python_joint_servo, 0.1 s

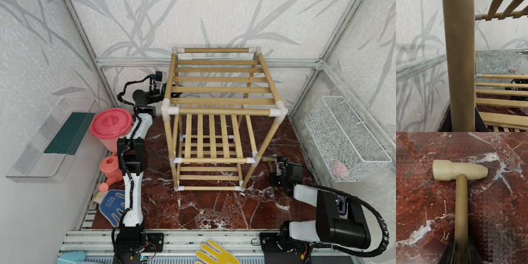R joints -10 80 20 10 -8 -7, 300 -336 14, 65 2 -76, 0 -100 -3, 15. L joints -1 142 127 59 75 -43, 559 134 368, 16 -97 18, -99 -17 -1, 16. Camera -120 64 893, 63 -1 -78, 0 -100 1
right.servo_j([-0.181, 1.394, 0.343, 0.172, -0.136, -0.121])
right.gripper.move(0.015)
left.servo_j([-0.018, 2.473, 2.219, 1.025, 1.315, -0.751])
left.gripper.move(0.016)

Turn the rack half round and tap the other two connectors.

right.servo_j([-0.166, 1.428, 0.323, 0.235, -0.100, -0.131])
right.gripper.move(0.040)
left.servo_j([-0.018, 2.468, 2.214, 1.027, 1.312, -0.745])
left.gripper.move(0.056)
